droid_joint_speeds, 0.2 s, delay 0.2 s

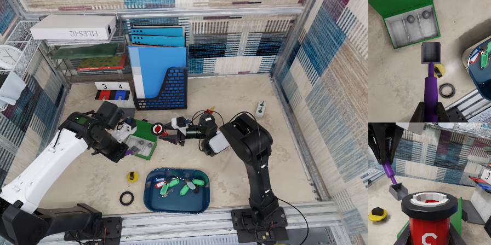R joints 30 120 49 78 -58 -5, 316 44 141, 2 100 4, 98 -3 17, 40. L joints -28 73 71 -77 2 9, 208 188 183, 15 -13 -98, -61 -80 2, 16. Camera -148 -19 889, 56 -3 -83, -6 -100 0

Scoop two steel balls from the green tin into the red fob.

[0.00, 0.00, 0.00, 0.00, 0.00, 0.00, 1.00, 0.03, 0.21, 0.01, 0.14, 0.01, -0.10, 1.00]
